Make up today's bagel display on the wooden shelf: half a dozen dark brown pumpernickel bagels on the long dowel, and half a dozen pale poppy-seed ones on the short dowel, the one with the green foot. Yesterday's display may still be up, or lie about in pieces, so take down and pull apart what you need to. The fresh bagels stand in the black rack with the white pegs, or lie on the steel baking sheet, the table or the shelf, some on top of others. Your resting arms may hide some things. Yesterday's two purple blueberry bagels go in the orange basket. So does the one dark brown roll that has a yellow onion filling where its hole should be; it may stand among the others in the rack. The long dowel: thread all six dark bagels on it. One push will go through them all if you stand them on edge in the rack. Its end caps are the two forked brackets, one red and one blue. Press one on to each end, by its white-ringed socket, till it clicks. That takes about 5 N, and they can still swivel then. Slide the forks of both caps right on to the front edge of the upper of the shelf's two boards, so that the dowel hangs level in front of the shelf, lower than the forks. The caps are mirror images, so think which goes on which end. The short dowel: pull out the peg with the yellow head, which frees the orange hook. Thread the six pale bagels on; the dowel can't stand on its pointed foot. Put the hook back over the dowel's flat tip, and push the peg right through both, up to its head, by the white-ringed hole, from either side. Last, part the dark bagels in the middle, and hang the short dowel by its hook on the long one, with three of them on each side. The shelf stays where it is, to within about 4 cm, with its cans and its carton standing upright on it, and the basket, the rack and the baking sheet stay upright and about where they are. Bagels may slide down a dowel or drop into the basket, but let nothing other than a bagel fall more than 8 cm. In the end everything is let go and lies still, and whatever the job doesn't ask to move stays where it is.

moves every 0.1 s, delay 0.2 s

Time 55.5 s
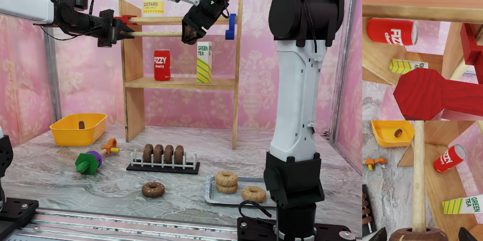C514 R505491471454559566544450575073 L463490495574517565509402515013

R512493479496499499500
R517483471498500499500
R519471465502500500500
R511476454507499500500
R502486446510498500500
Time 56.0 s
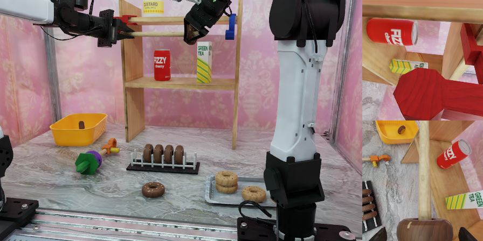C514 R508488466455562565544452576073 L463490495574517565509402515013

R494513441509496498500
R488530443509495498500
R488550461504493497500
R489560477500491495500
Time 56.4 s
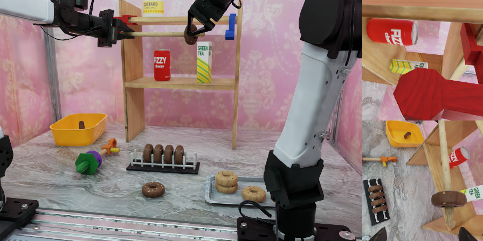C514 R506490445451557566538446575073 L463490495574517565509402515013

R490564501494489494500
R490568515489486493500
R493567521486484496500
R496568520484483498500
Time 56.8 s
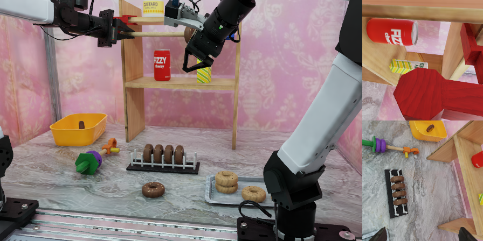C514 R504512440450566556528451582073 L463490495574517565509402515013

R499568513482481503500
R501567508482480507500
R504568508481483512500
R504568508481486516500
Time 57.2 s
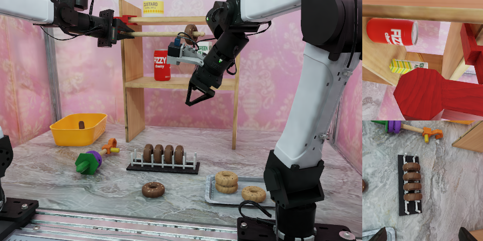C514 R506536448446577535518470594073 L463490495574517565509402515013

R500560512483491517500
R496553515485496516500
R491536512490497513500
R489524509493498510500
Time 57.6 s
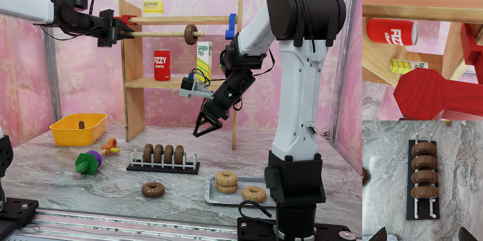C514 R509558453437576515515493599073 L463490495574517565510402515013

R491509504497498508500
R494500501499498506500
R495496499499499505500
R497496497498499504500
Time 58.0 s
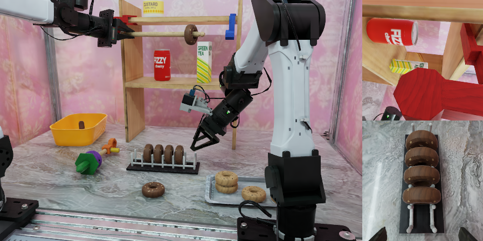C514 R508566456433573511515498599073 L463490495574517565510402515013

R497497496497499504500
R497497495497499504500
R498498496497499503500
R499500496497499502500
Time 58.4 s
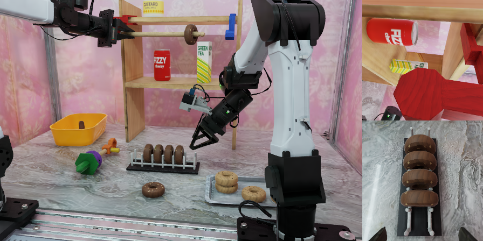C514 R507565456431571512514498599073 L463490495574517565510402515013

R501501497
R501502498
R501501499
hold
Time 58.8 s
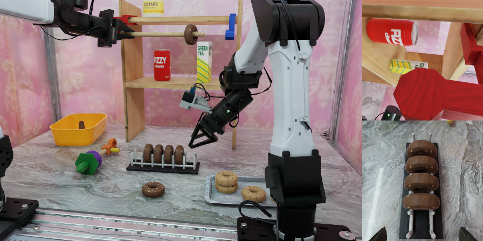C514 R507564456429570510514500599073 L463490495574517565510402515013

hold
hold
R494507504502501499496
R488513507502503498500
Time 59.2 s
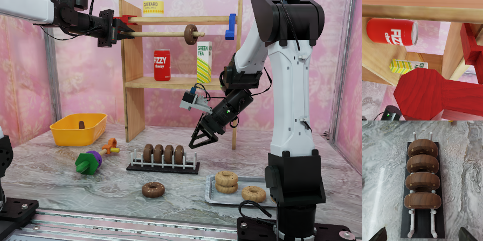C514 R507564456429570510514501599073 L463490495574517565510402515013

R483520506502503498500
R481525503500503497500
R483527501499503497500
R485526502499503497500
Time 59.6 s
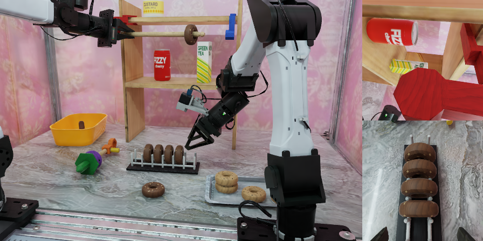C514 R502568457429570510514499599070 L463490495574517565510402515013

R489521502499503497500
R492518500499503497500
R496513500500503497500
R499510499500503498500
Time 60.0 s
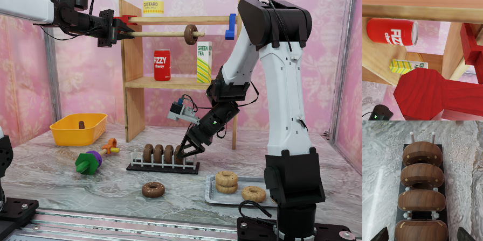C514 R497573457429570509514501599070 L463490495574517565510402515013

R501509499500503498500
R502508498499502497500
R502508497499502497500
R502508497499502497500
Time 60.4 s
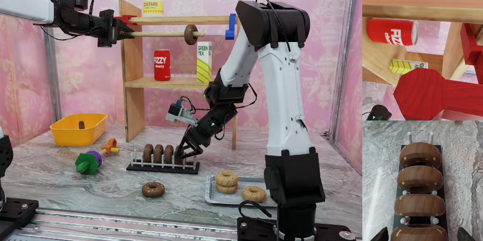C514 R497573458429570511514500599070 L463490495574517565510402515013

R501507497499502498500
R500505498
hold
hold
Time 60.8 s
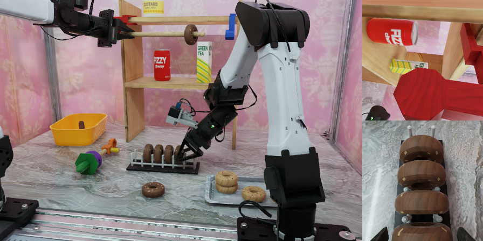C514 R497575457431571511516501599070 L463490495574517565510402515013

hold
hold
hold
hold
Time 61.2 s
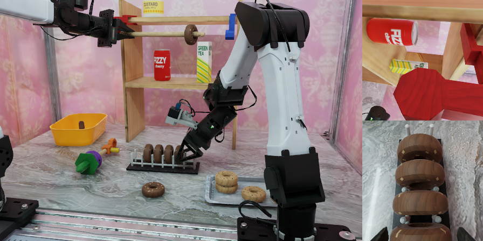C514 R497576457431572512517500599070 L463490495574517565510402515013

R500499499500499500473
R500499500500499500473
R500499499500499500486
R500499500500500500489
R500499500500500500489
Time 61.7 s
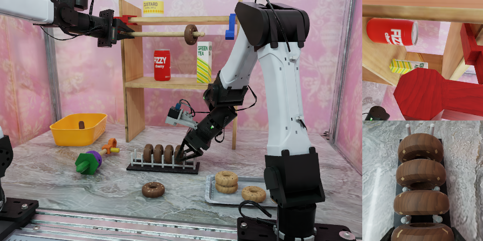C514 R497576457431572511517500599055 L463490495574517565510402515013

R500499500500500500489
R501488497498500499490
R502476494497500499490
R502460496
R501447499
R506436499503500500490
